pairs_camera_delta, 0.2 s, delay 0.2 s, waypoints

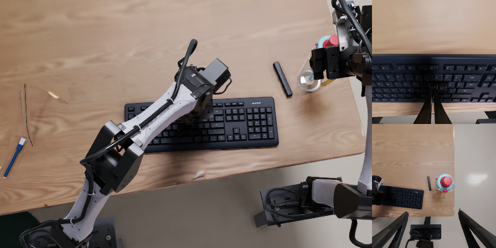R 324 -143 954, -6 -19 98, 99 -17 3, 92. L 16 -20 1195, -1 25 97, 100 -5 3, 2. Camera 1185, 0 -29 -96

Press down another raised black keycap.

R: position x=+0 y=+0 z=+0 | L: position x=-4 y=+11 z=+23 rotation rx=-2.5 ry=-2.3 rz=+0.7 grip=+1
